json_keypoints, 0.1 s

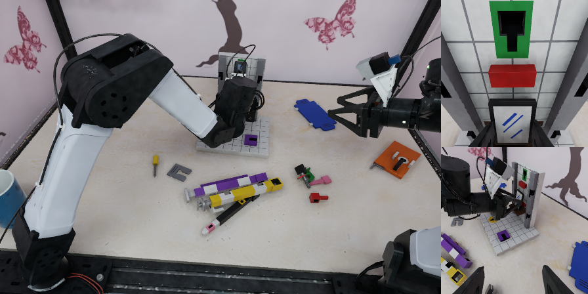R 319 -234 193, 52 79 -31, 84 -55 0, 59. L 468 -21 112, 97 -8 -21, -9 -100 -1, 39. Camera -193 5 543, 72 2 -69, 5 -100 3
{"right": {"points": [256.2, -329.0, 231.0, 286.0, -212.3, 193.1, 351.7, -255.4, 193.5]}, "left": {"points": [351.7, -10.8, 137.2, 465.9, -50.1, 111.3, 471.0, 8.7, 111.7]}}

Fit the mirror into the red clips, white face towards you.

{"right": {"points": [256.2, -329.0, 231.0, 285.7, -212.1, 193.1, 351.9, -255.5, 193.5]}, "left": {"points": [356.7, -12.5, 142.5, 473.1, -32.0, 118.3, 474.7, -12.0, 118.3]}}
